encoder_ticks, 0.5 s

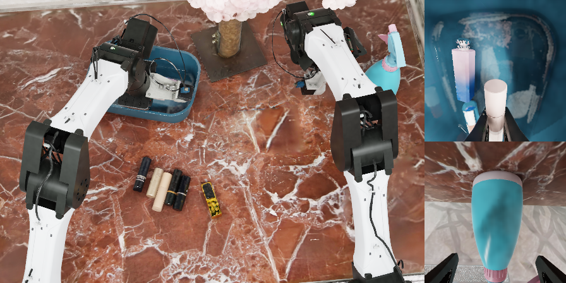R joints 9 137 121 -82 54 -80, 456 -371 116, 4 -81 -58, 100 5 -1, 87. L joints -23 137 115 -53 -1 83, 486 99 37, 26 -9 -96, -93 26 -27, 18. Camera -128 3 1149, 40 -3 -92, -9 -100 0
2150,3606,3419,1115,2666,1140,87,1789,3603,3359,1444,2040,2989,18

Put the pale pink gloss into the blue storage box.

2150,3606,3419,1115,2666,1140,88,1795,3618,3361,1475,2041,2998,0
